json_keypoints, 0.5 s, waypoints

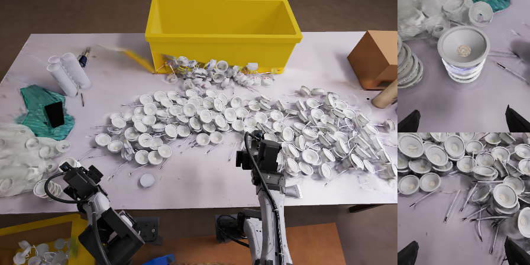R 255 -253 188, 70 -1 -71, -1 -100 0, 91. L 204 453 87, 51 61 -60, 76 -64 -1, 91. Camera -98 -26 950, 51 -3 -86, -3 -100 1
{"right": {"points": [170.9, -252.4, 273.3, 255.9, -197.7, 188.2, 254.9, -308.4, 188.1]}, "left": {"points": [142.7, 379.2, 159.2, 246.4, 417.0, 86.5, 161.7, 488.4, 87.3]}}

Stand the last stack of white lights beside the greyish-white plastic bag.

{"right": {"points": [170.9, -252.4, 273.4, 255.8, -197.2, 188.2, 254.9, -308.8, 188.0]}, "left": {"points": [147.9, 382.2, 174.3, 254.1, 423.9, 107.1, 167.5, 494.6, 107.2]}}
